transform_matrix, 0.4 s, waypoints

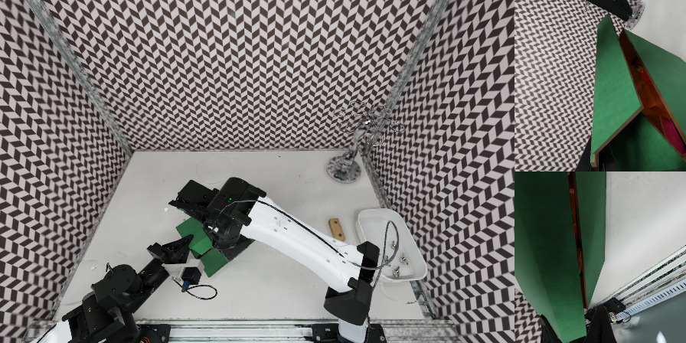R 182 30 237, 13 16 -98, -74 -64 -20, 0. L 204 133 214, 83 -55 -13, -31 -26 -91, 4. Camera -42 -53 797, 64 0 -77, 0 -100 -1
right matrix: 0.662 -0.738 0.130 0.182 -0.748 -0.645 0.155 0.030 -0.031 -0.200 -0.979 0.237; gripper: 0.000
left matrix: -0.466 -0.313 0.828 0.204 -0.796 -0.260 -0.547 0.133 0.386 -0.914 -0.128 0.214; gripper: 0.004

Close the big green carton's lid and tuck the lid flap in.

right matrix: 0.650 -0.753 0.103 0.186 -0.760 -0.642 0.101 0.029 -0.010 -0.144 -0.990 0.224
left matrix: -0.471 -0.316 0.823 0.202 -0.788 -0.268 -0.554 0.131 0.396 -0.910 -0.123 0.214; gripper: 0.000
